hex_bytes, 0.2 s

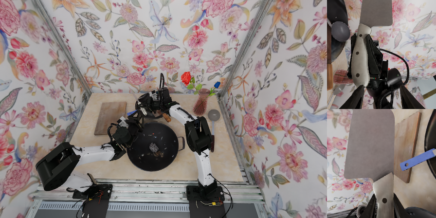R -136 677 576, -94 32 16, 34 94 10, 26. L -128 634 481, 31 -7 95, -25 -97 0, 53. Camera 875, 1 77 64, 100 -1 0

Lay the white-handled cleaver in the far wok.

87290D7436B47D36B5FFF7AD7B87748A6777868701
